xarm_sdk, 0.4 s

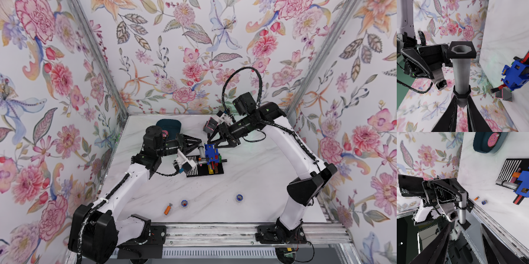R 263 3 337, -14 78 -61, 20 -58 -79, 51. L 286 67 309, 30 -95 -11, 7 14 -99, 17. Camera -124 71 882, 63 -1 -77, 0 -100 1
right.set_servo_cartesian([262.6, 3.4, 337.3, -127.5, -4.2, 13.2])
right.set_gripper_position(462)
left.set_servo_cartesian([286.0, 66.6, 309.4, -96.6, 6.0, -163.4])
left.set_gripper_position(152)

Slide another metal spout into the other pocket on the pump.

right.set_servo_cartesian([255.1, 29.2, 323.7, -127.3, -4.5, 12.8])
right.set_gripper_position(469)
left.set_gripper_position(0)
